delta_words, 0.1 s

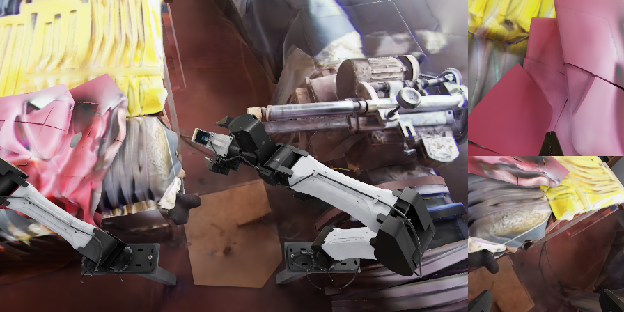R -50 672 389, -64 55 54, 33 -44 84, 95. L -775 749 462, -17 87 47, 93 -1 35, 0. Camera 887, 1 89 46, 100 -1 0

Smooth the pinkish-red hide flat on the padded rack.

R up 1 tipaway 0 L right 0 tipaway 0
